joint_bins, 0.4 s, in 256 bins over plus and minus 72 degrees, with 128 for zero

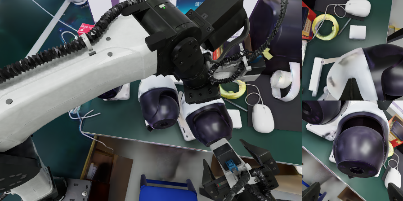R joints 92 52 36 -57 52 41, 127 -146 157, 79 20 -58, 49 -79 38, 94. L joints -53 115 114 -60 12 29, 269 -105 201, 11 -49 -86, -99 -11 -6, 0. Camera 67 3 554, 43 8 -90, 9 -99 -5

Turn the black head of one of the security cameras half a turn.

103 87 116 151 98 130 255 128 128 128 128 128 128 0
